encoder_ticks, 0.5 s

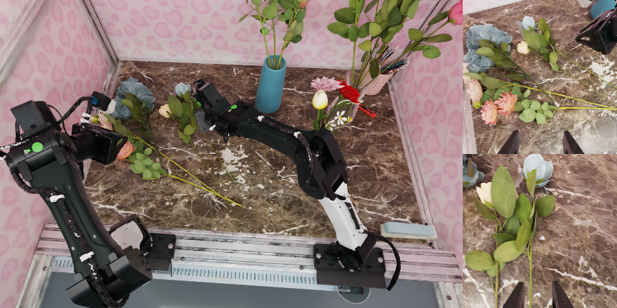R joints 52 132 113 -31 13 14, 397 142 117, 56 36 -75, 54 -84 -1, 26. L joints 36 55 71 -78 36 47, 208 333 281, 66 -24 -72, -34 -94 0, 40. Camera -122 28 871, 46 3 -89, 6 -100 0
2635,3550,3335,1691,2197,2208,26,2463,2673,2861,1160,2453,2582,40

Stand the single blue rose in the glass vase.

2645,3632,3371,1735,2210,2212,24,2463,2673,2861,1160,2453,2582,40
